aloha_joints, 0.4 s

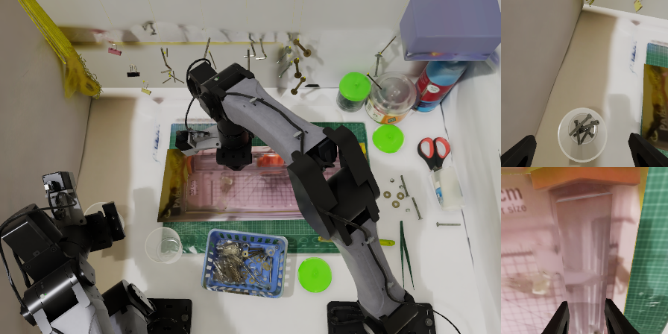R joints 40 131 110 -73 -3 -51, 318 52 43, -11 1 -99, 99 2 -11, 35. L joints 37 29 29 -48 16 17, 176 316 128, 66 18 -73, 26 -97 0, 89. Camera -7 -6 861, 35 3 -94, 2 -100 -3
[0.649, 0.499, 0.503, -0.843, 0.274, 0.296, 0.97, 0.695, 2.280, 1.917, -1.272, -0.060, -0.899, 0.39]

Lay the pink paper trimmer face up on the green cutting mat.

[0.649, 0.499, 0.503, -0.843, 0.274, 0.296, 0.98, 0.698, 2.282, 1.921, -1.281, -0.046, -0.903, 0.00]
